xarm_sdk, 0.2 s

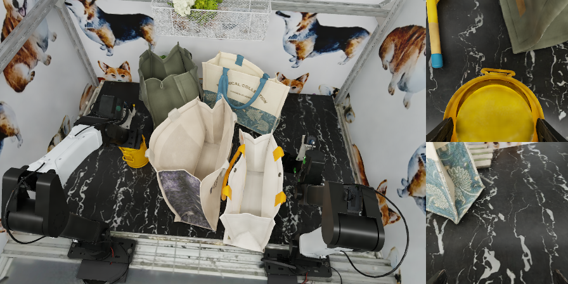R 365 -323 69, 88 0 -47, -6 -99 -11, 94. L 342 274 129, 48 -5 -88, -9 -100 1, 74. Camera -166 -35 884, 57 2 -82, 6 -100 2
right.set_servo_cartesian([364.9, -323.2, 68.6, -166.8, -61.4, -15.0])
right.set_gripper_position(850)
left.set_servo_cartesian([342.5, 273.7, 129.2, 179.7, -28.7, -5.1])
left.set_gripper_position(665)

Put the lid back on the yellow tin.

right.set_servo_cartesian([365.0, -323.2, 68.8, -166.8, -61.4, -15.0])
left.set_servo_cartesian([343.2, 273.9, 128.3, 179.8, -29.1, -5.2])
left.set_gripper_position(767)
